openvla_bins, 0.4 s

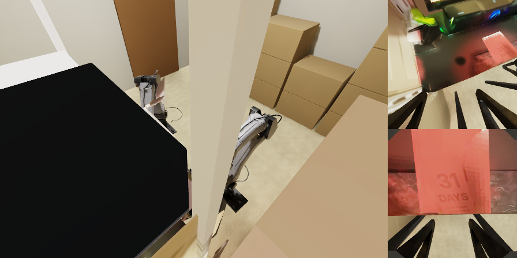R -222 222 885, -21 81 55, -67 -53 52, 65. L -51 279 647, -56 72 41, -37 -66 65, 90. Camera 1162, 0 -70 -71

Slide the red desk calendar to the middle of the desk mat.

114 135 120 129 129 130 181 128 128 128 128 128 128 247
